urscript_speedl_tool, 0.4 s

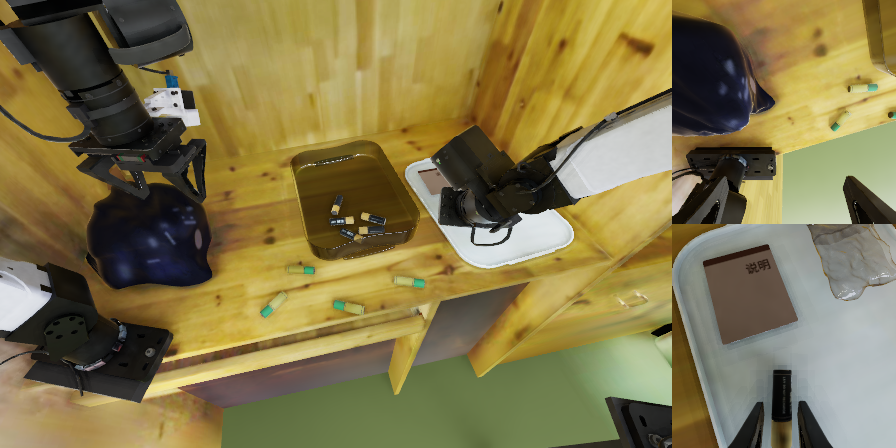R 210 418 384, 10 77 63, 99 0 -16, 26. L -241 238 280, 0 100 -1, 98 0 -17, 85. Camera 439, -6 75 66, 100 7 0

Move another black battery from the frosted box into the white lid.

speedl(in_tool([0.058, -0.002, -0.073, -0.01, -0.02, 0.00]), a=5) # right
rq_move(183) # right
speedl(in_tool([0.000, 0.000, 0.000, 0.00, 0.00, 0.00]), a=5) # left
rq_move(25) # left
